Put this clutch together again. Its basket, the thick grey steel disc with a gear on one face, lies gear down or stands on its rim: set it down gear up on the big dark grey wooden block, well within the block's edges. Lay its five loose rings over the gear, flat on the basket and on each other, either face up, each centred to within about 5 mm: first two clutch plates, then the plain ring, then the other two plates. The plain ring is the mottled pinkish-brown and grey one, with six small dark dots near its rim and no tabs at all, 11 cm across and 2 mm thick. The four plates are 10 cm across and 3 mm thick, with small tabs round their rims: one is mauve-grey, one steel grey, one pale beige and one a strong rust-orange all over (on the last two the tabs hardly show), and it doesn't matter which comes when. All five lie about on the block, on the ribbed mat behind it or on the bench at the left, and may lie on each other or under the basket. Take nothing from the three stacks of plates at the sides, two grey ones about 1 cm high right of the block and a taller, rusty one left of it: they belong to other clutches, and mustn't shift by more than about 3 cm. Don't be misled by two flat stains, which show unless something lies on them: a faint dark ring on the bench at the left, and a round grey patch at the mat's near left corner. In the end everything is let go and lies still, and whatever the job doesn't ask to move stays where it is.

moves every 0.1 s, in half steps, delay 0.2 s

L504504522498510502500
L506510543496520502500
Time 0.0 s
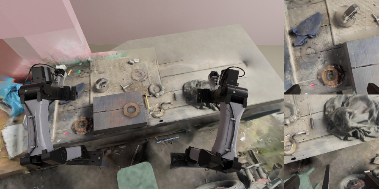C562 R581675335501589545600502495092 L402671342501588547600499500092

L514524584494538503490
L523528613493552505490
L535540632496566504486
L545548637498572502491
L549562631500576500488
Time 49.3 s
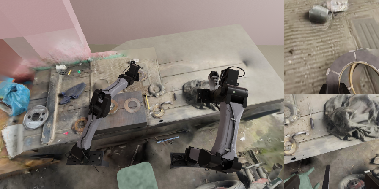C562 R581675335501589545600502495092 L480740421504572569600500494018

L436264415513516491490
L437272405517518490490
L437314387515522491490
L438352375511524493490
L437384363509524493490
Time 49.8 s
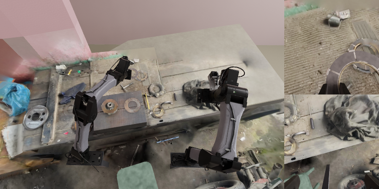C562 R581675335501589545600502495092 L467710405510572569599500485017

L435394359509524493490
L438408351511524491490
L441418348513524491490
L445446344515524491490
L449468344515526491490
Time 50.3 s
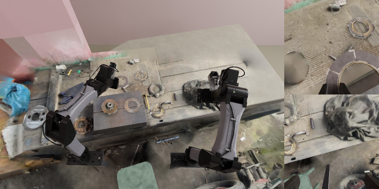C562 R581675335501589545600502495092 L452698376519573565596499473017

L455500359513524491490
L462520376515524491490
L477526423513520493490
L489522467515516491490
L504492502519512490490
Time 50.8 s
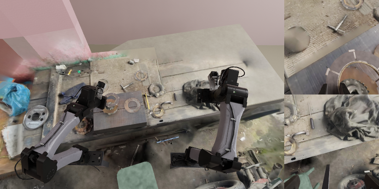C562 R581675335501589545600502495092 L440706347527574561593498462017

L511474511521508490490
L515458513523506490490
L515456513523504490490
L513460509519504492490
L511462507519504492490
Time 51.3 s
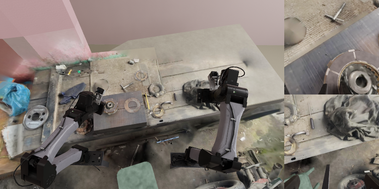C562 R581675335501589545600502495092 L439709347529574561591497459017

L512464505517504492490
L512464505517504492490
L512464505517504492490
L512464505517504492490
L512464505517504492490
L510466505515502491490
L508474505513502495490
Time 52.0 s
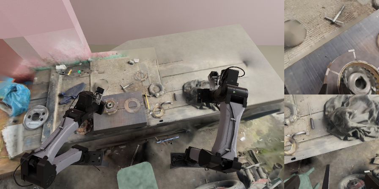C562 R581675335501589545600502495092 L440708347531572562591497458017

L504486502506502497490
L502494500
L502496500
hold
hold
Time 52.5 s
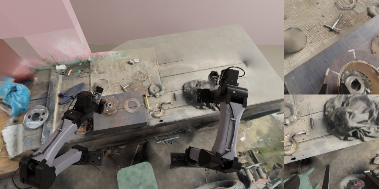C562 R581675335501589545600502495092 L440705347533568565590497457017

hold
L491520487494498501490
L482542474483496504490
L486542483490496503490
L490532497498496500490
L494524501
L497514506506498499490
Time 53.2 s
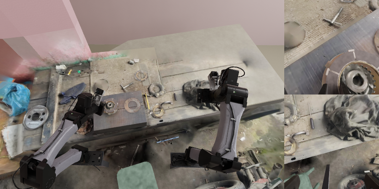C562 R581675335501589545600502495092 L439711345532572562591496458017

L497504508506498499490
L497498508506498499490
L497494506504498498514
L497494506502498500507
L496498502502498500505
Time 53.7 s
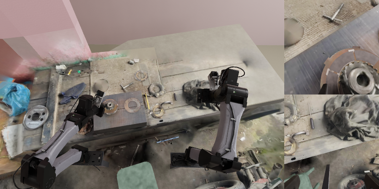C562 R581675335501589545600502495092 L439713346532570564591496458018

L496498502
L496498502
L496500500
L494500499
L494480499
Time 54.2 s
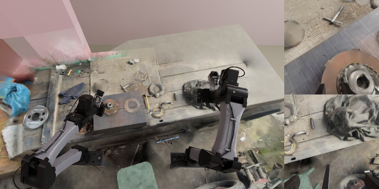C562 R581675335501589545600502495092 L439712346533569564591497458024

L494458499498498500500
L514426501494502501500
L534400503492506503500
L578428500485514505510
L614484489473520511510
L629532474466520517512
L625540474468514519507
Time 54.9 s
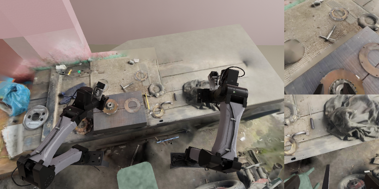C562 R581675335501589545600502495092 L452695348541567562585496448033

L616530469478510520509
L614524469484506519506
L601536472488504519508
L589550476488502519505
L555556493492496515500
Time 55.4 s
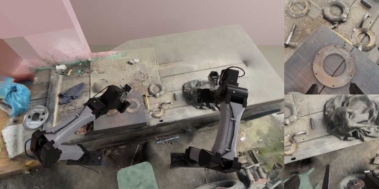C562 R581675335501589545600502495092 L482701341545578544574494433047

L533552507495492512500
L513530515499490508500
L507514515502490504500
L503508510502492504500
L501506510502492504500
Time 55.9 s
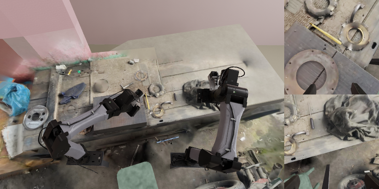C562 R581675335501589545600502495092 L489709340542582539573495432049

L499508508501492506500
L499508508501492506500
L499508508501492506500
L499508506501492506500
L499508506501492506500
L499510506501492506500
L499510506501494506500
L499510506499494506500
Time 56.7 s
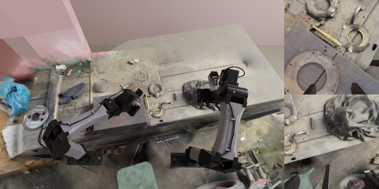C562 R581675335501589545600502495092 L490708340542581540573495432049

L500510504499494506500
L498510504499494506500
L498510504499494508500
L498510504499494508500
L498510504499494506500
L498510504499494506500
L498510504499494508500
L498510504499494508500
L498510504499494506500
L498510504499494506500
L498510504499494506500
L500510504499494506500
L498510504499494508500
L500536504499492510500
L500560504499490514500
L500570504499490514500
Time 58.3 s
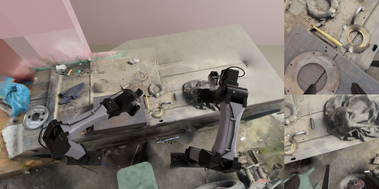C562 R581675335501589545600502495092 L490709340542581541574496433049

L494576501499490512500
L492560503499492510500
L494544503501494506500
L498536504502494504500
L496538502501494506500
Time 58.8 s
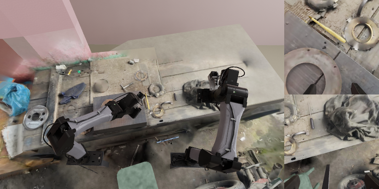C562 R581675335501589545600502495092 L490718340538583541575498434049

L492542499497494510500
L488546497495496514500
L483548492492496515500
L479556490490496519500
L475564486488496521500
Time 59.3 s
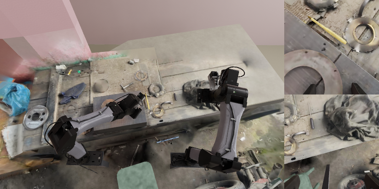C562 R581675335501589545600502495092 L491720341538583542576498435049

L473570483486496525500
L473570483486496525500
L473570483486496525500
L471570483486496525500
L471570483486496525500
L471570483486496525500
L471570483486496525500
L471570483486496525500
L471570483486496525500
L471570483486496525460
L471570483486496525460
L470570481484496525470
L468568479484496523475
L468568479484496523475
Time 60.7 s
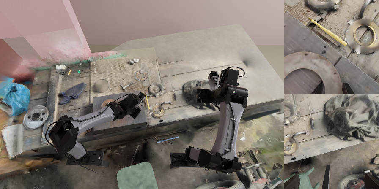C562 R581675335501589545600502495092 L491720342538582542576498435026

L468568479484496525475
L468568479484496525490
L468568479484496523490
L468568479484496523490
L468568479484496523490
L468568479484496523490
L468568479484496523490
L468568479484496523490
L468568479484496523490
L483506488491500511490
L496444496498502498490
L470408495498496498490
L446376495500490496490
L403374489503480494490
L361384484505468492490
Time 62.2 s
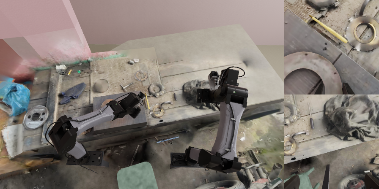C562 R581675335501589545600502495092 L489716340535585540576499435026

L341426479502462496490
L338472470500460500490
L377514482495468506490
L418530500497476506490
L459516510502486502490
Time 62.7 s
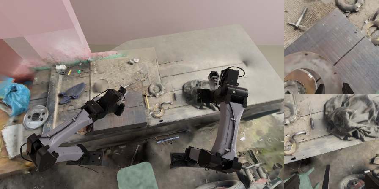C562 R581675335501589545600502495092 L464703337530582548587496452026

L477500510506492499490
L491482513510494497490
L492476515511494495490
L492476515511494495490
L493476513511494495490
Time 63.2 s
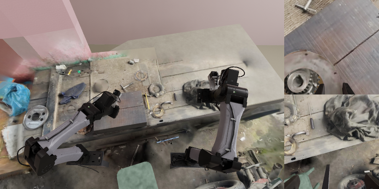C562 R581675335501589545600502495092 L460708337526585546589497455026

L493476513511496495490
L493476513511496495490
L493476513511496495490
L495476514511496495490
L495476512511496495490
L495478510508496497490
L495478508508496497490
L495478508508496497490
L495478508508496497490
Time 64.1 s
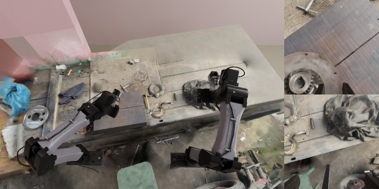C562 R581675335501589545600502495092 L459707338526584547590497456026

L495478508508496497490
L495478508508496497490
L495480508508496497490
L497486508506498499490
L497492506
L499496506
L499496506
L499496506
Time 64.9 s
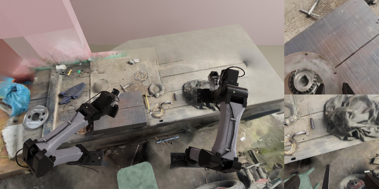C562 R581675335501589545600502495092 L459705338526583550590498457026

L499496506
L500496504
L500496504
L502496504
L502496504
L499510508502498498490
L497524512504496496490
L497532510
L498534504
L502520502
L502516504
L502512502
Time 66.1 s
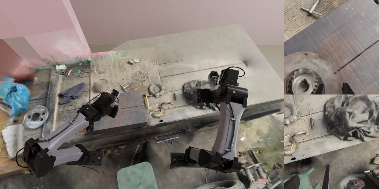C562 R581675335501589545600502495092 L458710339526582551591497458026

L500510500
L500506500500500500514
L498508498498500500507
L498508498498500500506
L496510496
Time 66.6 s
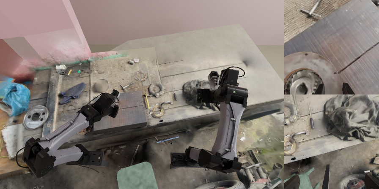C562 R581675335501589545600502495092 L458710340527581552591497458035

L497512494
L497512492
L497512492
L497488490
L495464489496502504500
L507428513496498504500
L519400536498494504500
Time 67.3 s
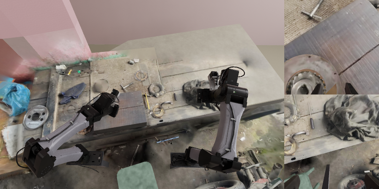C562 R581675335501589545600502495092 L458709341527580553591497458033

L535424578498486504500
L540476604493480509500
L542524623489476511500
L546534631493474509500
L547534637497474506500
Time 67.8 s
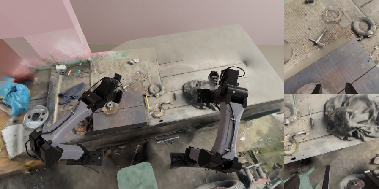C562 R581675335501589545600502495092 L468690359525576560594497465033

L551534642502474502500
L546550643504472500500
L544566645504472500500
L538586642506472501500
L534596642508472499500
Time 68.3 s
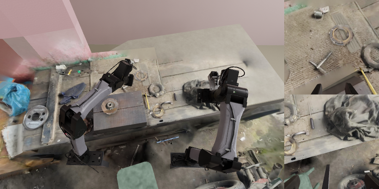C562 R581675335501589545600502495092 L479696388514574566598499480033

L524612629508472499504
L518622622508472499500
L512632604506474499500
L507636589506476499500
L502622559502484498500
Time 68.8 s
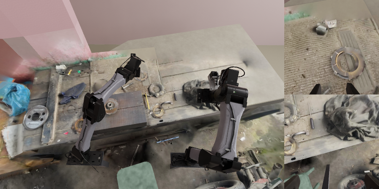C562 R581675335501589545600502495092 L485714415504569572600498496036

L502604538502488500500
L502566520500492500500
L505540513
L503530508
L502534504
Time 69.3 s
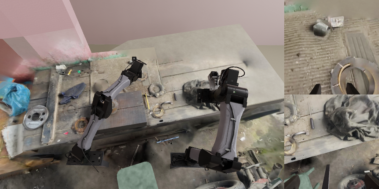C562 R581675335501589545600502495092 L485728422500567574600498503036

L500538500
L500540500
L500542500
L500542498
L500542498
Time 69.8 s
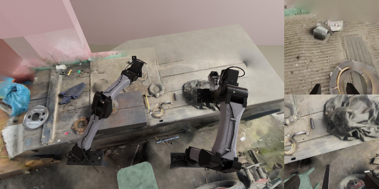C562 R581675335501589545600502495092 L485727423500566575600497503036

L500542500
L500542498
L500542498
L500542498
L500542498
L500542498
L500542498
L500542498
L500542498
L500540498
L500532498
L502516498
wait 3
